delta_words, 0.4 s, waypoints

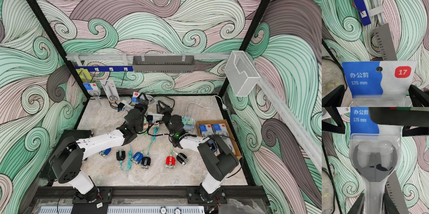R -18 610 529, -46 -16 87, 29 -96 -2, 29. L -121 579 534, 0 -1 100, 33 -94 -1, 95. Camera 883, -1 77 64, 100 1 0

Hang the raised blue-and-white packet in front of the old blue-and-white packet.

R down 1 tipaway 0 close 6 L up 2 cw 1
